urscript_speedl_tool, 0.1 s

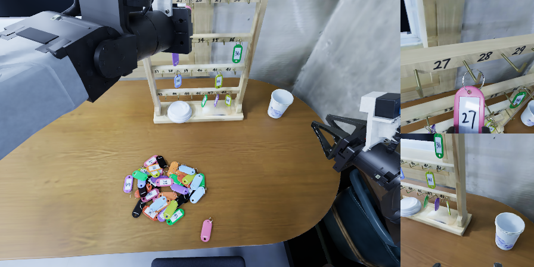R 261 329 252, -43 18 88, 90 1 44, 39. L -33 204 393, 34 34 87, 94 -13 -32, 20. Camera 548, 1 83 56, 100 -1 0

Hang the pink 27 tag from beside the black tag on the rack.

speedl(in_tool([0.000, 0.000, 0.000, 0.00, 0.00, 0.00]), a=5) # right
rq_move(148) # right
speedl(in_tool([-0.007, 0.004, 0.003, -0.04, 0.11, -0.04]), a=5) # left
rq_move(210) # left
